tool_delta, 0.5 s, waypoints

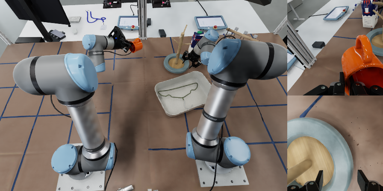R 306 887 786, -23 96 15, 78 28 -56, 59. L -99 705 813, 61 54 58, 52 28 -81, 10. Camera 940, -2 86 51, 100 2 0

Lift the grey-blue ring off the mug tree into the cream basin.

R500508526500500500501 L500500500500500500491
